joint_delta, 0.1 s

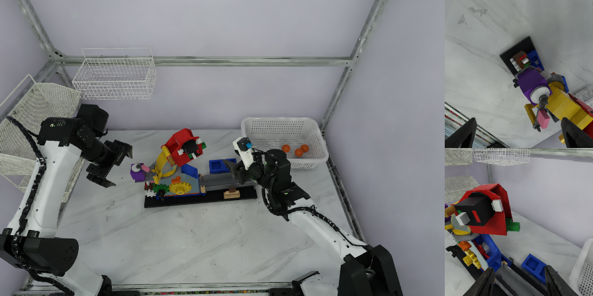R joints 22 74 50 10 -20 -9, 371 -88 270, 72 66 -23, 69 -72 7, 53. L joints -6 94 114 -94 7 -72, 314 255 280, 25 -15 -96, 87 -40 29, 89. Camera -120 -41 891, 65 -2 -76, -2 -100 1

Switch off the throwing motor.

R547531483613474489501 L513463480516489611501
